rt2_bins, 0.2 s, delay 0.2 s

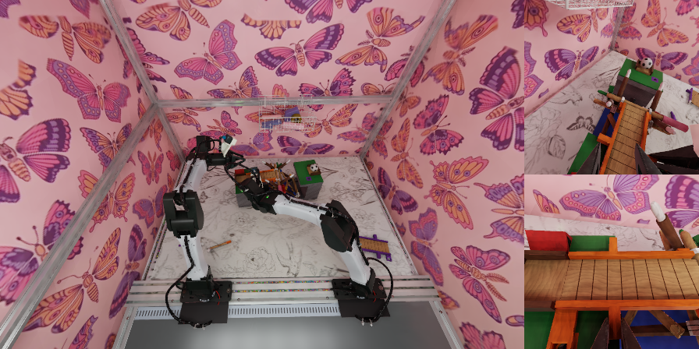R 418 97 157, 86 5 -50, 10 -99 7, 10. L 496 164 259, 30 -91 -29, -90 -37 24, 29. Camera -121 73 886, 64 0 -77, -2 -100 -1

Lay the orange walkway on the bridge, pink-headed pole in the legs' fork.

0 125 127 133 130 127 127 196 128 128 128 128 128 128 172
